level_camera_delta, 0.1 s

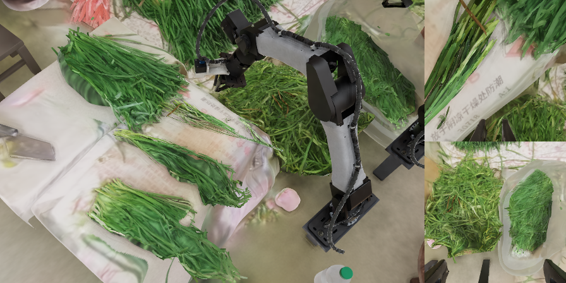R 464 633 735, -28 89 36, 76 -2 65, 93. L 16 863 623, -48 88 -3, -17 -6 98, 18. Camera 941, 0 89 46, 100 0 0

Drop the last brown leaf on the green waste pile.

R500500500 L456507478495487502501
